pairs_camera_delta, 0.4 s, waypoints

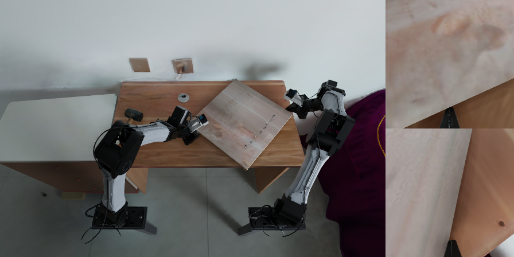R 477 -97 1060, -48 7 87, 48 -81 33, 0. L 22 28 1009, 59 13 80, 42 79 -44, 0. Camera 905, -2 -49 -87

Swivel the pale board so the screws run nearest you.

R: position x=-11 y=+15 z=-9 rotation rx=-5.5 ry=-2.1 rz=-0.8 | L: position x=-3 y=+9 z=+7 rotation rx=-1.0 ry=+0.6 rz=+1.3 grip=+1
